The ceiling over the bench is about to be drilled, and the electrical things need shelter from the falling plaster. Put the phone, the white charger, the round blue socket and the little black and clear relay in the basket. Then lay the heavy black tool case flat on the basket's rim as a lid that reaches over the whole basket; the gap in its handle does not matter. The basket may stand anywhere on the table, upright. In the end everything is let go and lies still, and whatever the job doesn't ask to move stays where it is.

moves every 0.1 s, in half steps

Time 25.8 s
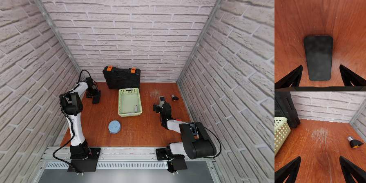C552 R553678361499540592600493505092 L391697388497599516599500517091

L492524506
L492526503
L493528502
L494526500
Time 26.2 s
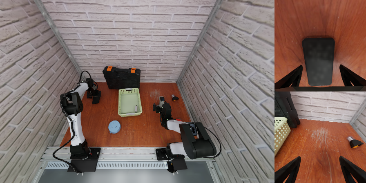C552 R553678361499540592600493505092 L391700389497599516599500517091

L494520500
L494514500
L494510500
L494510500
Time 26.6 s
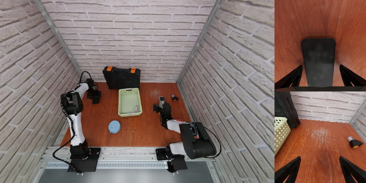C552 R553678361499540592600493505092 L391701389497599516599500517091

L496510499
L496508499
L497506497
L497506497
L497506497
L497506497
L497506497
L497506497
L497506497
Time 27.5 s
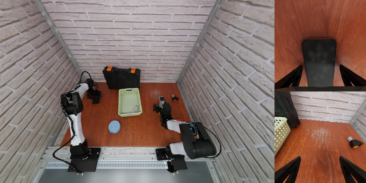C552 R553678361499540592600493505092 L390701390497599517598500518091

L497506497
L500506497
L500506497
R500500500500500500467 L498506496497500500460
R500500500500500500467 L498506496497500500460
R500500500500500500482 L503506497497500500460
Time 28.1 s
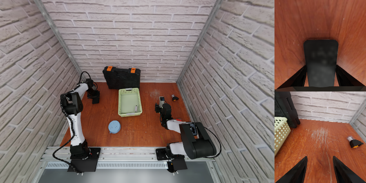C552 R553678361499540592600493505060 L389701390496598517598500519069

L507506495496502499460
L507506495496502499460
L507506495496502499460
R519502512490498499500 L507504495
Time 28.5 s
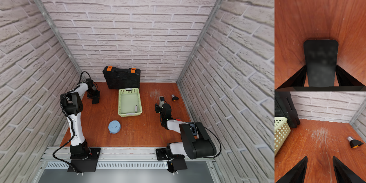C552 R553678360498541591600493505060 L389701390496598517598500519069

R535504524481496497500 L507504495
R556504540470494497500 L506484497
R560506546463490496500 L507462498
R537520528463486496500 L506460497
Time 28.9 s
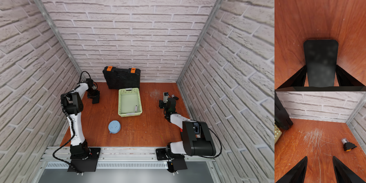C552 R562675368501547588600492503060 L389701390496599516598500519069

R531538517457484497500 L506432497
R532546512455484497500 L507404498
R535538518457484497500 L506388505507502501490
R544528520459486498500 L523376507513506501490
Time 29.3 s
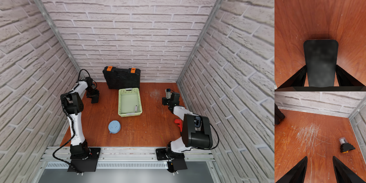C552 R571677374499562578599491508060 L389696388497599510598501519069

R541526518459486498500 L543374501514510502490
R541528518457486499500 L556366494516514501490
R540530515457486499500 L578362495520520502490
R523530499466488502500 L561366507526516501490
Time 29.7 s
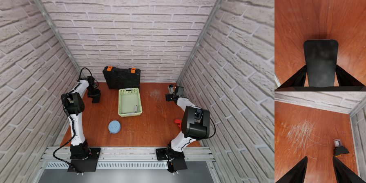C552 R580677381499573568599490512060 L396691385498600507599501514069

R521530497465488500500 L565376502528518501490
R526528501463488502500 L570392493524518500490
R522522506469490502500 L555410493521516500490
R530520506469490502500 L562408497524518500490
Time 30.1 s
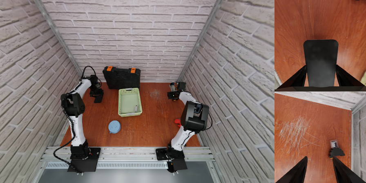C552 R586678385498581558598491516060 L405686381499600507600500507069

R531524501463490502500 L576404496525520499490
R540524512462490501500 L590400492528524499490
R528524501466492502500 L572400503530520497490
R525528490463492502500 L572400503531520496490
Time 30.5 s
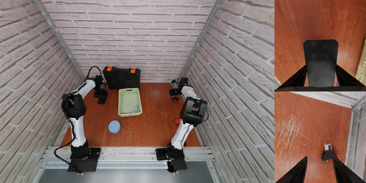C552 R592678390498586550598491519060 L416684378500600507600500497069

R526528489462492501500 L574402502529520494490
R537526501460492499500 L582404493528522496490
R531526490466494502500 L566408498528518496490
R523528478466494502500 L575406498528520496490
